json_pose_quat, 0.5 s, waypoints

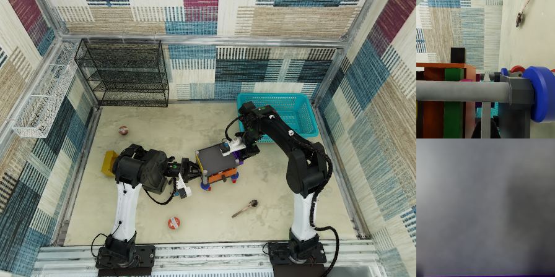R 355 -117 111, -8 29 -95, 94 34 2, 41. L 299 28 78, -8 -100 0, -1 0 -100, 6. Camera -168 33 982, 57 -3 -82, -2 -100 1
{"right": {"position": [0.355, -0.117, 0.111], "rotation": [0.120, -0.567, -0.809, -0.096], "gripper": 0.041}, "left": {"position": [0.299, 0.028, 0.078], "rotation": [0.032, -0.024, -0.707, 0.706], "gripper": 0.006}}

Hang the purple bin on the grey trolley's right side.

{"right": {"position": [0.356, -0.118, 0.110], "rotation": [0.121, -0.568, -0.809, -0.090], "gripper": 0.054}, "left": {"gripper": 0.000}}
